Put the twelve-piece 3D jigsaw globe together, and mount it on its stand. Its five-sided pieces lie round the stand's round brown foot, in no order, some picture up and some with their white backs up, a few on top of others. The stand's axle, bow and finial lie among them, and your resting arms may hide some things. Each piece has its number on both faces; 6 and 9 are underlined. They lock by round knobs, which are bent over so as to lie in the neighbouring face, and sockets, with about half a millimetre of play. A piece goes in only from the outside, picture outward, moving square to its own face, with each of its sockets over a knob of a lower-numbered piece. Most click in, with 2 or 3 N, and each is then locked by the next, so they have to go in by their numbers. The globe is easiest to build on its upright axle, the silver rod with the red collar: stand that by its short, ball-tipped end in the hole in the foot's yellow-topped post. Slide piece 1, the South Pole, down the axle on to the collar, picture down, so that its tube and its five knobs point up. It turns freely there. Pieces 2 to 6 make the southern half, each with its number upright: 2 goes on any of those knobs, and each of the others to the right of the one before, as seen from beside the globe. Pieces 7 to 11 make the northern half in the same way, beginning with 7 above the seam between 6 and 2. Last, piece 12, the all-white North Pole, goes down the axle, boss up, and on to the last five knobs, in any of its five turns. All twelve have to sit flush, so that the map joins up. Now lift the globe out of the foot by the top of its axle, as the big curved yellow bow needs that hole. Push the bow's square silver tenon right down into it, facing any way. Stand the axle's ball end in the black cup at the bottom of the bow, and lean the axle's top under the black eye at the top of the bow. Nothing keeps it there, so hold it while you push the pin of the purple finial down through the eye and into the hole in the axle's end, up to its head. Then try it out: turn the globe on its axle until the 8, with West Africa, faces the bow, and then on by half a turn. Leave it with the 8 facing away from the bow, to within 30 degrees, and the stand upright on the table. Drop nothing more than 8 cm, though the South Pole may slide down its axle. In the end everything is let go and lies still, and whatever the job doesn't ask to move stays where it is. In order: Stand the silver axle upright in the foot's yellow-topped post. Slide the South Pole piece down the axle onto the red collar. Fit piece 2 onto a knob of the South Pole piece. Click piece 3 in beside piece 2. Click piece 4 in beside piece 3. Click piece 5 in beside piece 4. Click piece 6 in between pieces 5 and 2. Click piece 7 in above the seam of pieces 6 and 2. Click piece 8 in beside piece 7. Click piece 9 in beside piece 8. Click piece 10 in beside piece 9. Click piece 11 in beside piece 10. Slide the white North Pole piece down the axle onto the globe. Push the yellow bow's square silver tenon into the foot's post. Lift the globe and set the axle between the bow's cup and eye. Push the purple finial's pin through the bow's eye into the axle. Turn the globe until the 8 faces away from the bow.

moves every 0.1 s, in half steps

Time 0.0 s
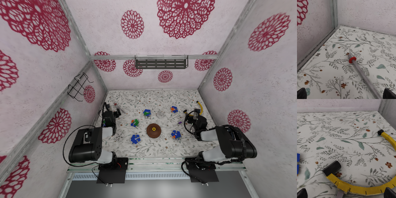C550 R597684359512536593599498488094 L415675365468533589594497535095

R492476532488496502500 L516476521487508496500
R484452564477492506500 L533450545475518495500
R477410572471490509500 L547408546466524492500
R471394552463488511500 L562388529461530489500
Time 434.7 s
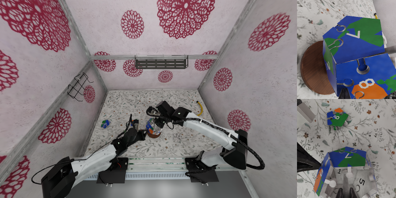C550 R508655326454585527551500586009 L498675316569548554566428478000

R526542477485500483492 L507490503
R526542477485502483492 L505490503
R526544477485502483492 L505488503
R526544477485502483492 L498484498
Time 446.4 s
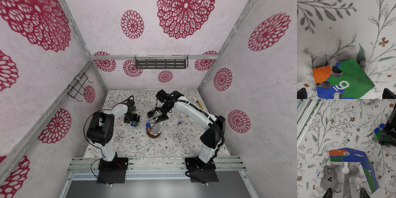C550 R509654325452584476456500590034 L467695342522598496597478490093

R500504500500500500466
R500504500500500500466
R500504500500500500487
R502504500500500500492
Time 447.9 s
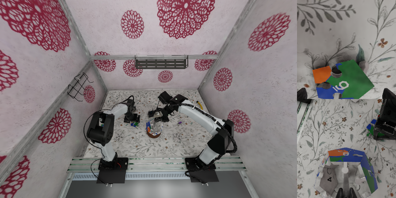C550 R509654324447583487474498596009 L467695342522598496597478490093

R495504505495556497492
R495504507495558497492
R497504507495560497492
R497504507493560497492 L498504502502500498500
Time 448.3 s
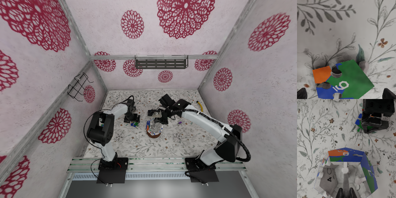C550 R509654324445584501499498600009 L467695342522598496597478490093

R498504509494560499492 L499508504
R505512503493546495492 L500510502
R508518499491530494492 L504512499
R511524496490518490492 L506512497499502496500
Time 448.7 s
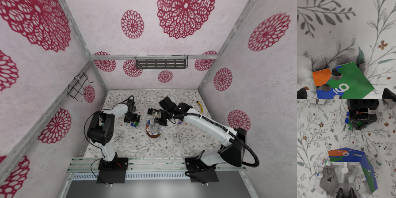C550 R509654325446584511518499598009 L467696343522598497597478490093

R511524494490510490492 L504510497
R512528490490506488492 L503512495
R516534487489504486492 L503512495
R519538484487504484492 L505510495
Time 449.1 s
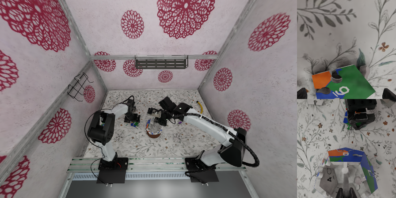C550 R509654325447584512521500598009 L468697343522598497597478490093

R521542482486504482492 L505512493
R521542482486504482492 L503510493
R521542482486504482492 L502510491
R521542482486504482492 L502510489
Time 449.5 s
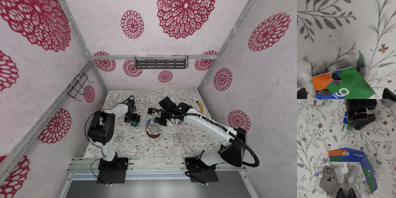C550 R509654325447584512521500598009 L468697343522597497597478490093

R521542482486502482492 L502510489
R521542482486502482492 L502508491
R521542482486502482492 L503506493
R521542482486502482492 L502502498
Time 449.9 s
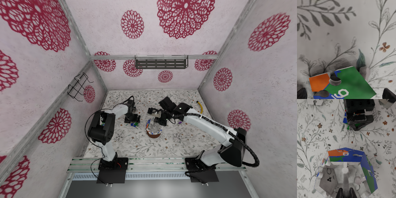C550 R509654325447584512521500598009 L468698342523597496597477490093

R521542482486502482492 L502502498
R521542482486502482492
R521542482486502482492
R521542482486502482492
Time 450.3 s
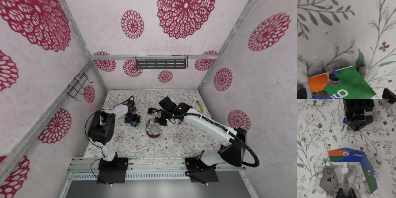C550 R509654325447584512521500598009 L468698342524597496597476490093

R521542482486502482492 L498500500500500502460
R521542482486502482492 L498500500500500502460
R521542482486502482492 L498500500500500502460
R521542482486502482492 L498500500500500502460
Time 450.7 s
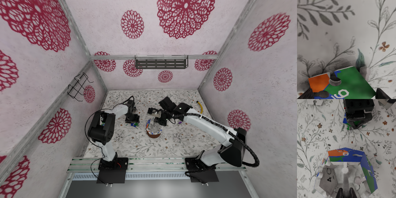C550 R509654325447584512521500598009 L468698342524597496597476490076

R521542482486502482492 L498500500500500502460
R521542482486502482492
R521542482486502482492
R521542482486502482492
R521542482486502482492
R521542482486502482492
R521542482486502482492
R521542482486502482492
R521542482486502482492
R521542482486502482492 L498476500
R521542482486502482492 L498454500
R521542482486502482492 L486436503503496504490
R521542482486502482492 L477420508507494505490
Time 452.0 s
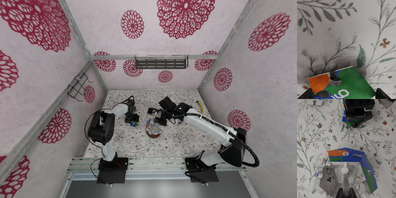C550 R509654325447584512521500598009 L467696342522597494597478490076

R521542482486502482492 L443408509511486514490
R521542482486502482492 L414400506512478522490
R521542482486502482492 L386398499512472530490
R521542482486502482492 L378398490511470535490
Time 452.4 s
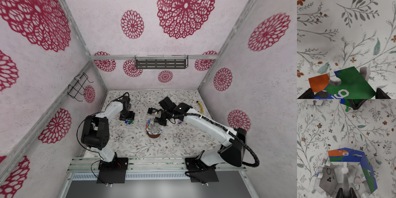C550 R509654325447584512521500598009 L455684343511599501599489498076

R521542482486502482492 L380400478509470537490
R521542482486502482492 L382400469509470537490
R521542482486502482492 L382400457507468537490
R521542482486502482492 L383398451507468537490
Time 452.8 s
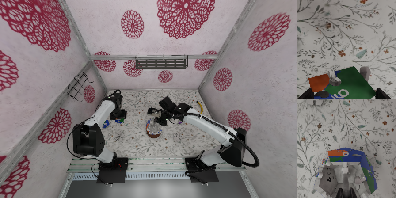C550 R509654325447584512521500598009 L438671339493600504599507512076

R521542482486502482492 L396400446509470537490
R521542482486502482492 L408402442509472537490
R521542482486502482492 L442420452510480531490
R521542482486502482492 L467434465513486524490
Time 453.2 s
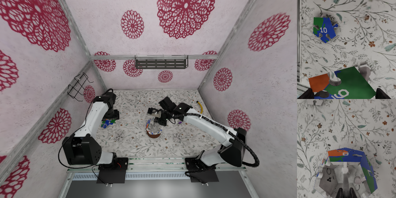C550 R509654325447584512521500598009 L426660331477597504595522522076

R521542482486502482492 L496446478515492517490
R521542482486502482492 L514450485521494514490
R521542482486502482492 L545456492528500509490
R521542482486502482492 L564460494531504504490
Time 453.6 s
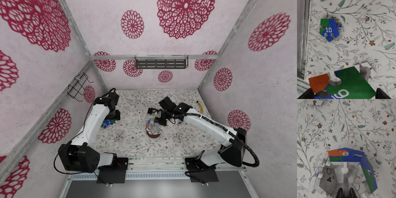C550 R509654325447584512521500598009 L431655329471595512594526521076

R521542482486502482492 L572470495533506500490
R521542482486502482492 L574476492532504496490
R521542482486502482492 L574478494533504492490
R521542482486502482492 L574478494534504487490
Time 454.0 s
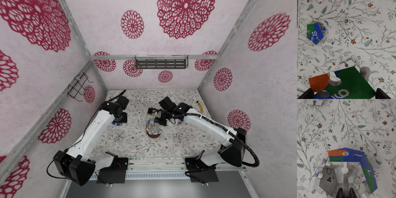C550 R509654325447584512521500598009 L445653326475593525597522514076

R521542482486502482492 L575476490536504483490
R521542482486502482492 L577476486535504481490
R521542482486502482492 L577476486533504480490
R521542482486502482492 L574476482532504476490
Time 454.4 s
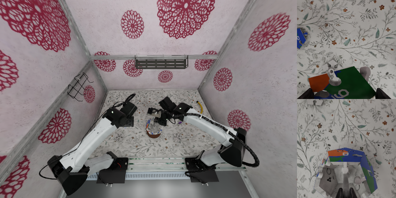C550 R509654325447584512521500598009 L457652323483591537599515507076

R521542482486502482492 L573478476530504474490
R521542482486502482492 L567476475527504472490
R521542482486502482492 L566474471527504469490
R521542482486502482492 L567474467524504465490
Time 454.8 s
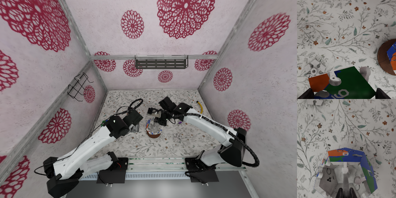C550 R509654325447584512521500598009 L470650315498588547600503498076

R521542482486502482492 L561476466522504465490
R521542482486502482492 L562478464519504462490
R521542482486502482492 L564480463519504458490
R521542482486502482492 L558482471515502463490
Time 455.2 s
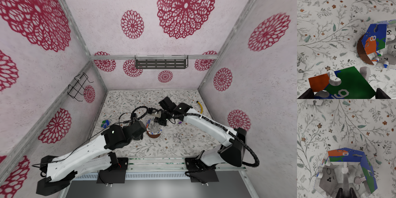C550 R509654325447584512521500598009 L478650307513585551599492489076

R521542482486502482492 L561488480518496454490
R521542482486502482492 L569496487519490448490
R521542482486502482492 L575508496520486441490
R521542482486502482492 L577508508521480437490
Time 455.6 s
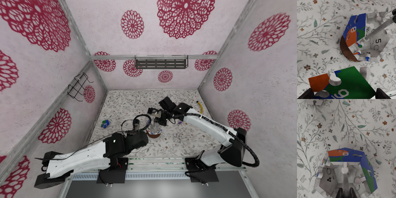C550 R509654325447584512521500598009 L487656301528579555596476486076

R521542482486502482492 L572506523522474433490
R521542482486502482492 L566500528522472433490
R521542482486502482492 L554482527517476440490
R521542482486502482492 L546476526516478442490
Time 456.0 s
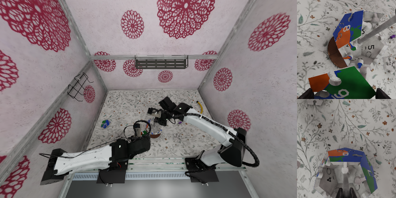C550 R509654325447584512521500598009 L493663303537569562591459492076

R521542482486502482492 L539474523516480444490
R521542482486502482492 L532482520515482448490
R521542480486502482492 L530476517512484455490
R521542482486502482492 L525468516510486457490
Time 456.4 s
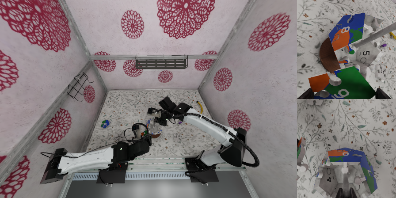C550 R509654325447584512521500598009 L495667304541562567585448495076

R521542482486502482492 L523468514510486457490
R521542482486502482492 L516476511509486460490
R521542482486502482492 L516480511509486460490
R521542482486502482492 L516478511509486460490
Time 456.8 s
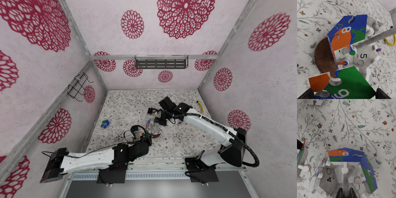C550 R509654325447584512521500598009 L496669305545555571579439498076

R521542482486502482492 L516470511507490464490
R521542482486502482492 L516464509507492470490
R521542482486502482492 L514460510507494474490
R521542482486502482492 L512462508506494478490
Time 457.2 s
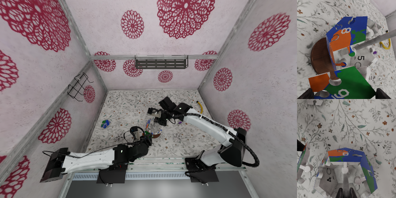C550 R509654325447584512521500598009 L497669305546552572575434499076

R521542482486502482492 L509466506505494481490
R521542482486502482492 L509468506505496481490
R521542482486502482492 L509472506503496485490
R521542482486502482492 L507480505504498489490
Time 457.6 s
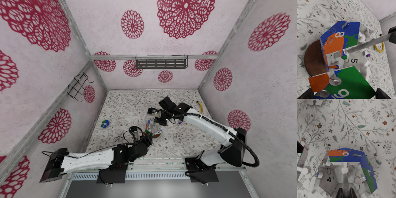C550 R509654325447584512521500598009 L498665306548547574571429499076

R521542482486502482492 L503490504
R521542482486502482492 L502496502
R521542482486502482492
R521542482486502482492
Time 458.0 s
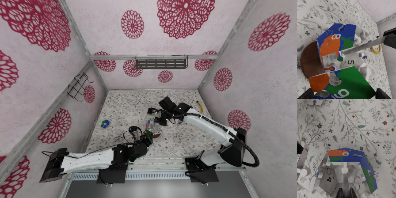C550 R509654325447584512521500598009 L498664306549545575569428499076

R521542482486502482492
R521542482486502482492 L498504498
R521542482486502482492 L498504498
R521542482486502482492
R521542482486502482492
R521542482486502482492
R521542482486502482492 L506506511
R521542482486502482492 L512508518500500500490
R521542482486502482492 L515510524
R521542482486502482492 L518508521
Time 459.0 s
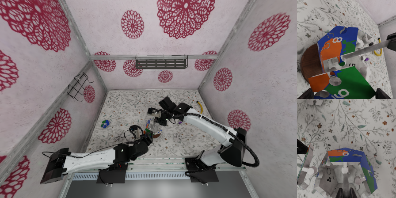C550 R509654325447584512521500598009 L499666309547545576570428500076

R521542482486502482492 L519508517499504496490
R521542482486502482492 L523502514499506494490
R521542482486502482492 L521504512499506496490
R521542482486502482492 L520502510499506496490
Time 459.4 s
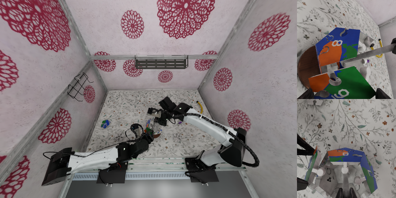C550 R509654325447584512521500598009 L500667311547545576569428500076

R521542482486502482492 L518502509499506496490
R521542482486502482492 L516504509500506498490
R521542482486502482492 L513502506498506498490
R521542482486502482492 L513502502498506498490
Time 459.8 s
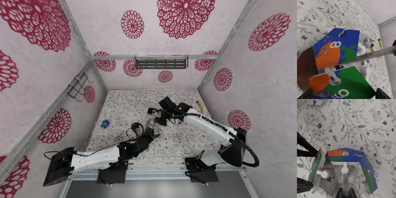C550 R509654325447584512521500598009 L501667312548545576569428499076

R521542482486502482492 L510500500
R521542482486502482492 L510500500
R521542482486502482492 L508500500
R521542482486502482492 L508500500
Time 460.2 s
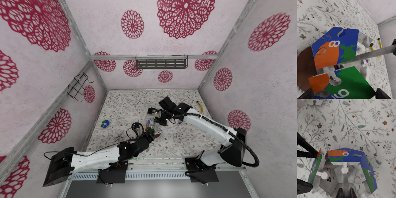C550 R509654325447584512521500598009 L502667312548545575569427499076

R521542482486502482492 L508500500
R521542482486502482492 L506500501
R521542482486502482492
R521542482486502482492
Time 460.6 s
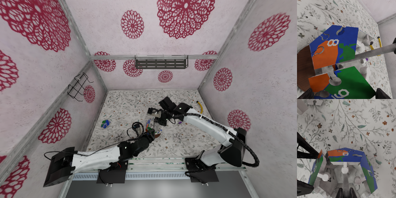C550 R509654325447584512521500598009 L502668312550545574568427499076

R521542482486502482492
R521542482486502482492
R521542480486502482492
R521542482486502482492 L500494500501498496490
R521542482486502482492 L502492498503496493490
R521542482486502482492 L502494498503496493490
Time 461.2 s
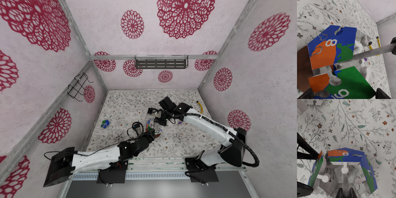C550 R509654325447584512521500598009 L503667312550544574567426498076

R521542482486502482492 L498496500501496496490
R521542482486502482492 L496500503
R521542482486502482492 L495502505
R521542482486502482492 L494502503
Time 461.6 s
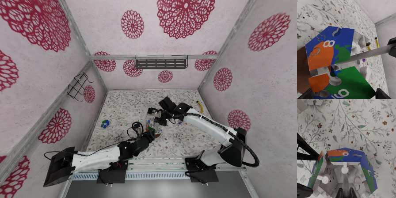C550 R509654325447584512521500598009 L503666313551543574567426498076

R521542482486502482492 L496502501
R521542482486502482492 L496504501
R521542482486502482492 L496504501
R521542480486502482492 L496504501
R521542482486502482492 L496504501
R521542482486502482492 L496504501
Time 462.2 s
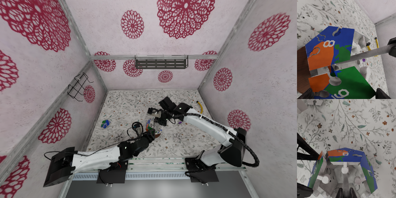C550 R509654325447584512521500598009 L503667313551543574567425498076

R521542482486502482492 L496502501
R521542482486502482492
R521542482486502482492
R521542482486502482492
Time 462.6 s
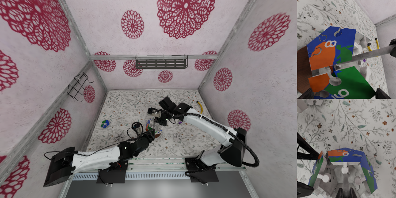C550 R509654325447584512521500598009 L503667313550543575566425499076

R521542482486502482492 L500502498502498498490
R521542482486502482492 L499502496
R521542482486502482492 L500502500
R521542482486502482492 L502500502500498498490
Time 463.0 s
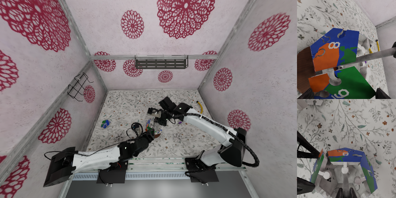C550 R509654325447584512521500598009 L502667313549543576566425500076

R521542482486502482492 L504498501
R521542482486502482492 L502500502
R521542482486502482492 L504498501
R521542482486502482492 L505498503
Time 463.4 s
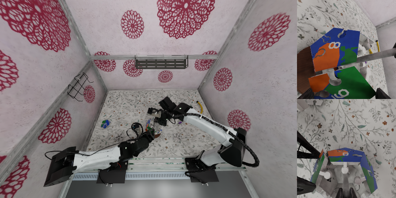C550 R509654325447584512521500598009 L502668313549543576566425500076

R521542482486502482492 L505498503
R521542482486502482492 L505498503
R521542482486502482492 L504496501
R521542482486502482492 L504498501
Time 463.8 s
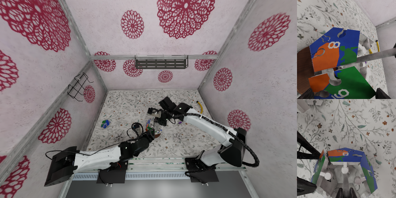C550 R509654325447584512521500598009 L502668313549543576566425500076

R521542482486502482492 L504498501
R521542482486502482492 L507498503
R521542482486502482492 L505498503
R521542482486502482492 L504498501
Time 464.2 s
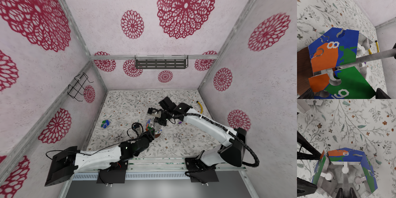C550 R509654325447584512521500598009 L503668314549542576565424500076

R521542482486502482492
R521542482486502482492
R521542482486502482492
R521542482486502482492
R521542482486502482492
R521542482486502482492
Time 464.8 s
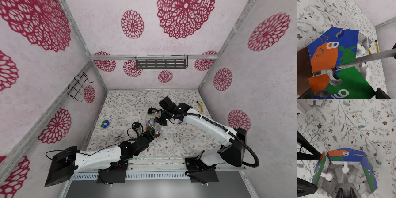C550 R509654325447584512521500598009 L503668314549542576565424500076

R521542482486502482492 L502500502
R521542482486502482492 L502500502
R521542482486502482492 L505500503
R521542482486502482492 L503502506498502502490
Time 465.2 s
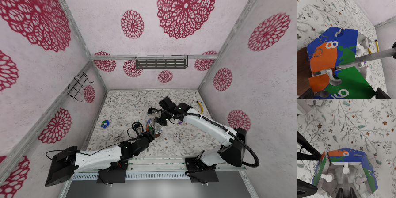C550 R509654325447584512521500598009 L503668314550542576565424499076

R521542482486502482492 L503502506
R521542480486502482492 L501502506
R521542482486502482492 L499502506
R521542482486502482492 L497502507
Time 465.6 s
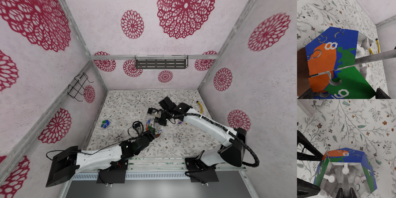C550 R509654325447584512521500598009 L504668315550544575566425500076

R521542482486502482492
R521542482486502482492
R521542480486502482492
R521542480486502482492
R521542482486502482492
R521542482486502482492
R521542482486502482492
R521542482486502482492
R521542482486502482492
R521542482486502482492
R521542482486502482492
R521542482486502482492
R521542480486502482492
R521542482486502482492
R521542482486502482492 L500498500500500500514
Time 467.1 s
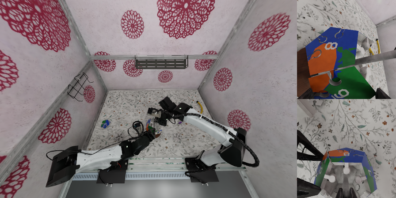C550 R509654325447584512521500598009 L504668315550544575566425499076

R521542482486502482492 L500498500500500500512
R521542482486502482492 L500498500500500500511
R521542482486502482492 L496506499
R521542482486502482492 L496506499
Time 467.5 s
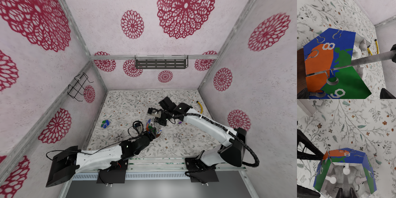C550 R509654325447584512521500598009 L504667315550543575565424499087

R521542482486502482492 L495506497
R521542480486502482492 L492502487
R521542482486502482492 L488496478
R521542482486502482492 L483490475
R521542482486502482492 L480490471
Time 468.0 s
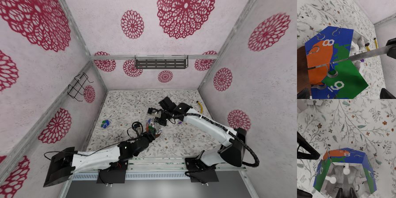C550 R509654325447584512521500598009 L503666312551543574566424498087

R521542482486502482492 L478508480
R521542482486502482492 L477524488497496505500
R521542482486502482492 L476540492495494507500
R521542482486502482492 L476550490496494509500
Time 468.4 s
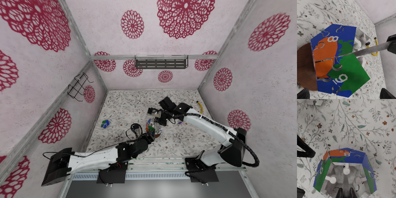C550 R509654325447584512521500598009 L501667310551544574566425499087

R521542482486502482492 L480540492497496507460
R521542482486502482492 L485528495497496505460
R521542482486502482492 L489518498498496502460
R521542482486502482492 L492514500498496500460
